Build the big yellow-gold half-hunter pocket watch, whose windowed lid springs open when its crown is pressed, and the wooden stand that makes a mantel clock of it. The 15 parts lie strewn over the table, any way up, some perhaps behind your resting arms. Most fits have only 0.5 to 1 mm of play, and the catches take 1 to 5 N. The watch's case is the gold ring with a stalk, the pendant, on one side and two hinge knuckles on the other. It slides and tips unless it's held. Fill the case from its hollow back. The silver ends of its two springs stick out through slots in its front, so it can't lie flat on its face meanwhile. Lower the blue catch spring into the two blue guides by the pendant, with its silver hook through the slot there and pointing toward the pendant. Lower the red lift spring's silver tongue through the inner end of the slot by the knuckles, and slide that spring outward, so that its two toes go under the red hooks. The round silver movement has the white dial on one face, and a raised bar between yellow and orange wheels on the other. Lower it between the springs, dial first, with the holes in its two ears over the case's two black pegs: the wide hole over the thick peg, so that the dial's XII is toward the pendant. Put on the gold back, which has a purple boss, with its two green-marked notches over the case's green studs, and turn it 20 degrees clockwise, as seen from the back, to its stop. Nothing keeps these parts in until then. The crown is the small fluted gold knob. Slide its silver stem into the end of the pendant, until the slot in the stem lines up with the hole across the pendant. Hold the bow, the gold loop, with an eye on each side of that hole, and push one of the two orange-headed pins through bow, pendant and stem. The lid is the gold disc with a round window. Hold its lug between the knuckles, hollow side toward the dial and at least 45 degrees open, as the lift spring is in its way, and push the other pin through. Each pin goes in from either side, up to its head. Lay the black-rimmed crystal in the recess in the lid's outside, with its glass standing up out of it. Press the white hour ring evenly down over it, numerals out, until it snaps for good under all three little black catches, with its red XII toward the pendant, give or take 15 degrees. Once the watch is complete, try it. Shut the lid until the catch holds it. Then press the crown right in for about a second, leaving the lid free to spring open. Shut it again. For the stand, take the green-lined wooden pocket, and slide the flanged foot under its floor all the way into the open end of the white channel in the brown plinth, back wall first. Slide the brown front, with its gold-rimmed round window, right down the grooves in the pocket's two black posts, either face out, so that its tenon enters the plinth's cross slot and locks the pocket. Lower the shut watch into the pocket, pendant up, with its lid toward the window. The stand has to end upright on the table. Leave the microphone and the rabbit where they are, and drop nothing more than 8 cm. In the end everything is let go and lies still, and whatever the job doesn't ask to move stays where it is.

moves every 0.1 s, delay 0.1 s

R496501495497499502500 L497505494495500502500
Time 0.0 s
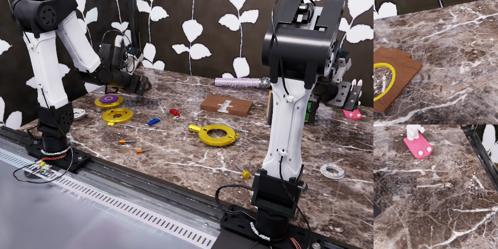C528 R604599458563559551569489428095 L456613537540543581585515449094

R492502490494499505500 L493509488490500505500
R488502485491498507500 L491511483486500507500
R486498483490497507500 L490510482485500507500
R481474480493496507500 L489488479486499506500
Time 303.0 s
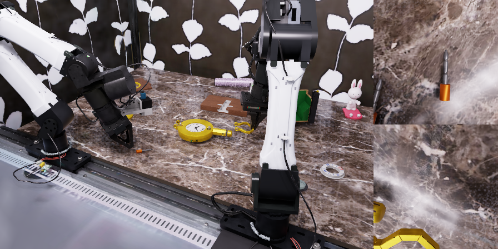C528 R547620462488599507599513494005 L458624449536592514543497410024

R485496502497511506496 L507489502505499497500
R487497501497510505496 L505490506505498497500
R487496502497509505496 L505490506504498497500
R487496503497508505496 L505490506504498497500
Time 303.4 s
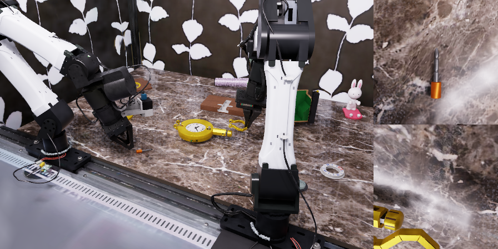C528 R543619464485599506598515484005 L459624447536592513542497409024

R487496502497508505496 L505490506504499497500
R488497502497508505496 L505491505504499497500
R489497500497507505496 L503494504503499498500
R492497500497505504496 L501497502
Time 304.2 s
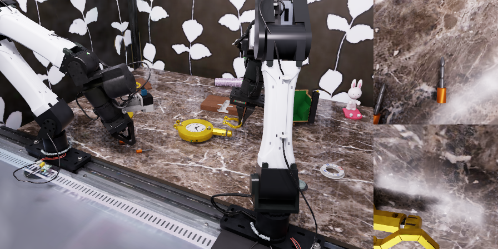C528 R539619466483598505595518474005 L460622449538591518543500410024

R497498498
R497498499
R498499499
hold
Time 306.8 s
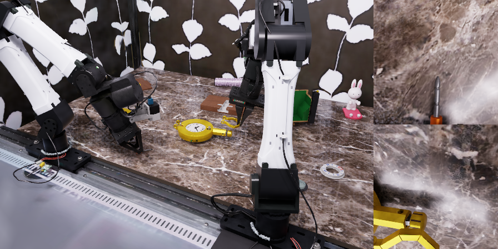C528 R538618465480598505594520474005 L465629450540590518544498410024

L494508501
L496505500
L499502500
hold
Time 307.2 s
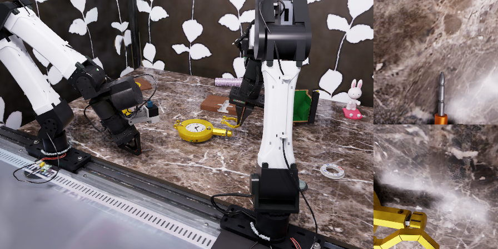C528 R538618465480598505594520474005 L463631450538591517543499410024

hold
L499500500500500500475
L499500500500500500475
L499500500500500500491
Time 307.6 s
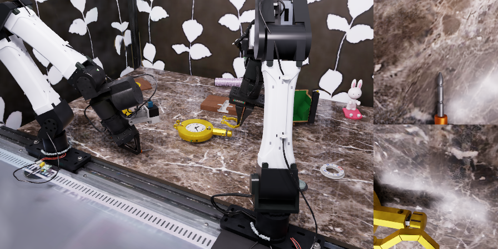C528 R538618465480598505594520474005 L463631450538591517543499410009

L499500500500500500491
L499500500500500500491
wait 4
R501502506503500500496 L498498500
R502504511506501500497 L497496500
R502509510508501500496 L496489500499500497491
R502514506508501500496 L497483500499500494491
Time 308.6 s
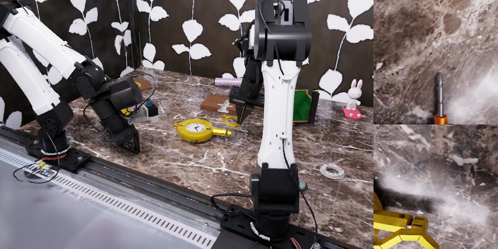C528 R538619467481598508594521474005 L463630450539590517543499410009

R501514498504500501496 L505480500497497491491
R501507496 L512481500496494490491
R501501496502501501497 L518483500495491490491
R500502493 L523480500494489487491
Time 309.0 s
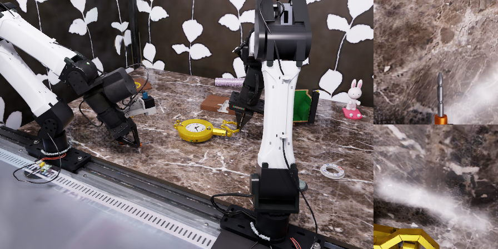C528 R538623467481598510594521475005 L464626450546587516544493410009

R499499493 L537474500492485485491
R499498494 L549470500491481484491
R500495497 L545472501492483486491
R500495497 L547474501492482485491
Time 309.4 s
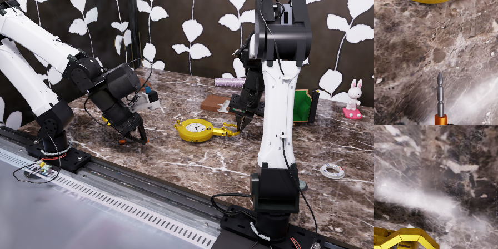C528 R538625466481598509594521474005 L471622449551585516553484417009

R500494497 L546476502492481484491
R500494497 L542477503493483485491
R500494497 L548477502492482484491
R499495498 L551478501491480483491
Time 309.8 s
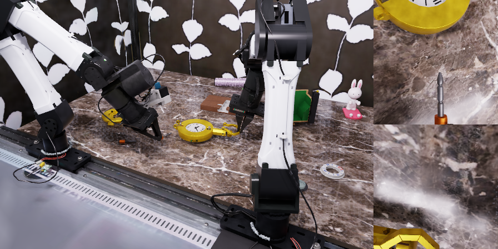C528 R538624465481598510594521474005 L480620449555582517563473427009

R499498499 L543480501493483486491
L546482502493482485491
L548483503492480484491
L556486502491477483491
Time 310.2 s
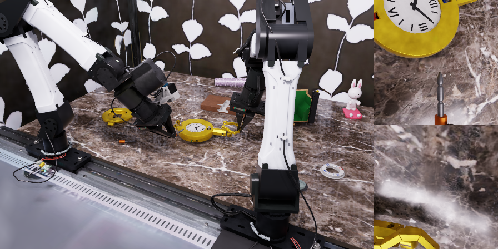C528 R538623465480597512594522474005 L490618449558579521571463440009

L559487501490476482491
L546485501492482484491
L545488501492481484491
L545492502492480484491
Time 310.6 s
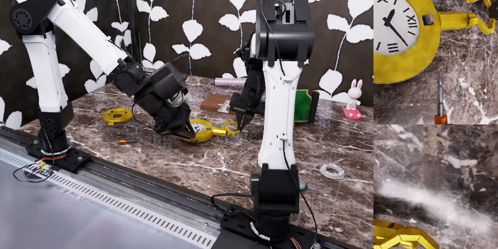C528 R538623465480597512594523474005 L503619449561575525577452457009

L540494501493484487491
L537497500494486488491
L533496501496488489491
L535498501496489489491
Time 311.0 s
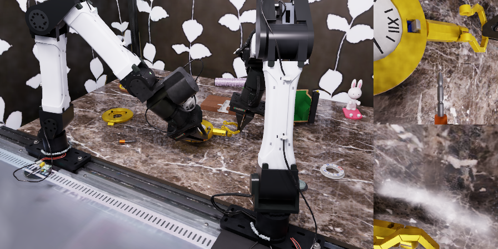C528 R538623465480597512594523474005 L512621450563572529578444472009

L527502502498492492491
L520503502499494494491
L516502503500496495491
L515501503500497495491
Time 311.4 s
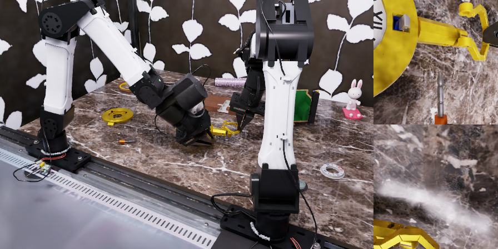C528 R538623465480597512594523474005 L517624450563571531578441477009

L515500503501497495491
L514501503501497496491
L513502504501497497491
L513501504501497497491
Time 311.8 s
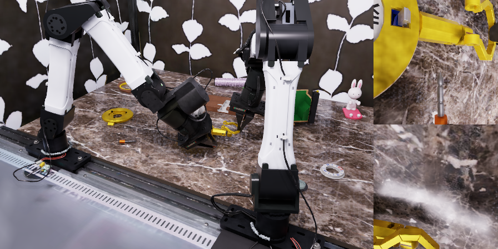C528 R538623465480597512594523474005 L518627449563571531578441478009

L513498504501497496491
L512495504501497495491
L511494504501497496491
L511494504501497496491
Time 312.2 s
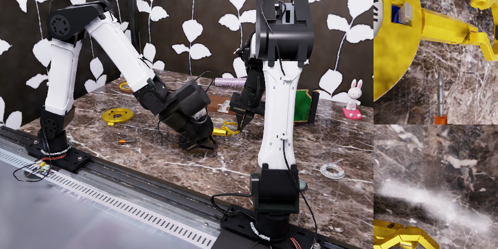C528 R538623465480597512594523474005 L519628449563571531578441478009

L510495504501497496491
L510495504501498496491
L509496503500498497491
L506497503
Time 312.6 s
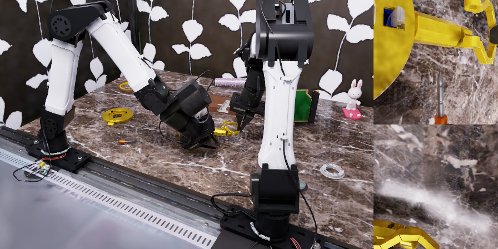C528 R538623465480597512594523474005 L520627450564570532577440478009

L503498501
hold
hold
hold
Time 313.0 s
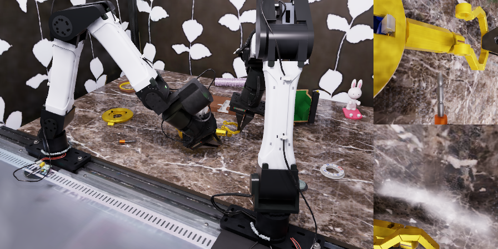C528 R538623465480597512594523474005 L521626451565569532576438479009

R499503500498499500497 L499501501
R499506500 L500501503501500501491
R498509500497499500496 L500501505
R497508500497498500497 L501501505
R497507501 L501501504
R497505502498498499496 L501500502
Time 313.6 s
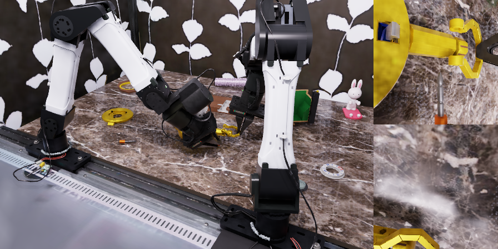C528 R538626465480598509594522474005 L521627452564569533576438480009

R498504502
R499504503
R499504503499499499497
R499505502
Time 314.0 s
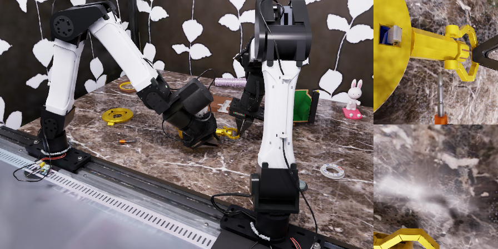C528 R538627464480598507594522473005 L521627452564569534576439480009

R499505502498499499497
R499505503
R499503503
R499501503
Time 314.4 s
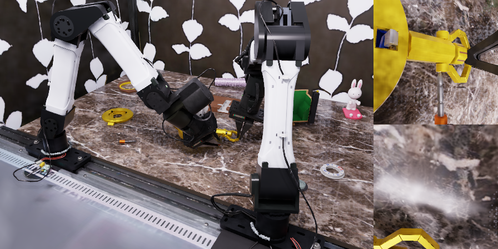C528 R538630464479598505594521473005 L522627452564569534576439479009

R499498504
R499498504
R499498504
R499498504
R499498503
R499498503
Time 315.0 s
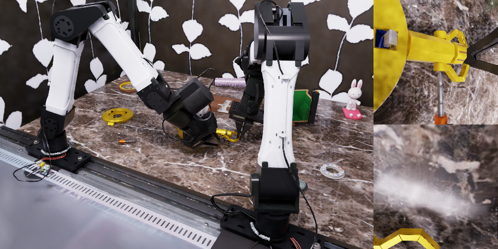C528 R538630464479598505594521473005 L522627452564569534576439479009

R499498502
hold
hold
hold
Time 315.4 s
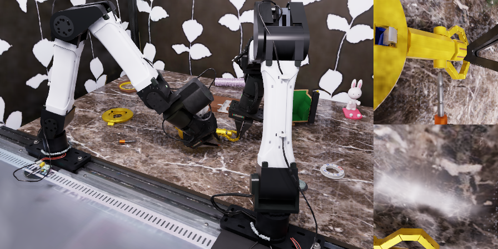C528 R538629465480598505594520473005 L522627452564569533576439479009

hold
R500500500 L500501501
R501501500 L501502502501500500491
L501502503
L501502504
L502501505
L502501505
L503501505
